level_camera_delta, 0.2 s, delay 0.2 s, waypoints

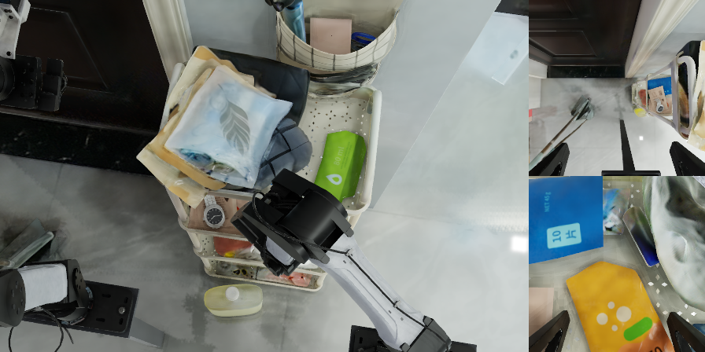R 34 1282 343, 6 81 59, 99 1 -13, 93. L -329 768 404, 6 89 45, 99 1 -15, 94. Camera 1299, 0 95 32, 100 0 0

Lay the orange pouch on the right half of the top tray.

R504507495498499498501 L500500500500500500501
